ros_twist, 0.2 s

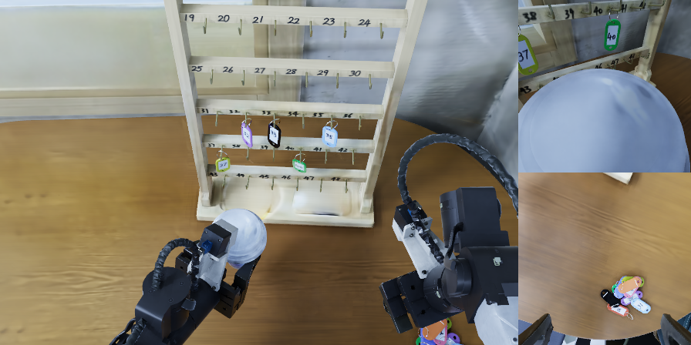R 279 -206 159, 26 11 -96, 37 -93 -1, 93. L 362 45 118, 81 -52 -28, -54 -84 0, 58. Camera -2 -2 947, 51 2 -86, 1 -100 -2

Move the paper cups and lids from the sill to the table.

right_twist: {linear: {x: 0.000, y: 0.000, z: 0.000}, angular: {x: 0.00, y: 0.00, z: 0.00}}
right_gripper: {position: 0.093}
left_twist: {linear: {x: -0.068, y: -0.116, z: -0.035}, angular: {x: 0.00, y: -0.01, z: -0.22}}
left_gripper: {position: 0.056}
